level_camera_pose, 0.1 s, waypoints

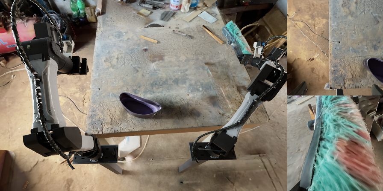R 622 797 730, -21 48 85, 97 23 11, 78. L -285 540 430, 1 90 44, 100 -2 2, 93. Camera 839, -1 87 50, 100 1 0
R655699433479548585597523511078 L429635358501590544600498502093

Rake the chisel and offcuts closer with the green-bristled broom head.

R655699433479548585597523511037
